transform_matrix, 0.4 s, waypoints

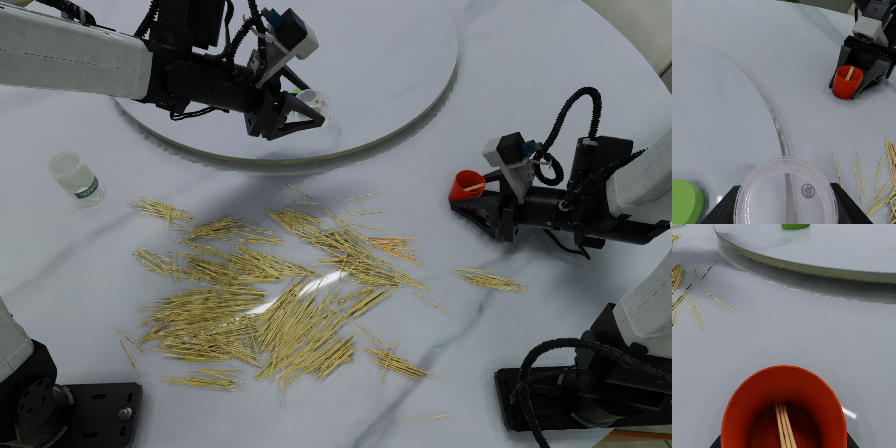R 299 -228 13, 47 79 -39, 84 -54 -7, 44. L 374 6 130, 16 -87 -46, -98 -20 4, 50. Camera -86 2 561, 53 -4 -85, -4 -100 3
right matrix: 0.271 0.838 0.474 0.299 0.294 -0.541 0.788 -0.228 0.917 -0.074 -0.393 0.013; gripper: 0.044
left matrix: 0.129 -0.979 0.161 0.374 -0.441 -0.202 -0.875 0.006 0.888 0.042 -0.457 0.130; gripper: 0.050

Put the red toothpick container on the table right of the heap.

right matrix: 0.246 0.820 0.517 0.303 0.315 -0.572 0.757 -0.232 0.917 -0.023 -0.399 0.010; gripper: 0.033
left matrix: 0.235 -0.859 0.454 0.416 -0.381 -0.511 -0.770 0.067 0.894 0.008 -0.448 0.123; gripper: 0.038
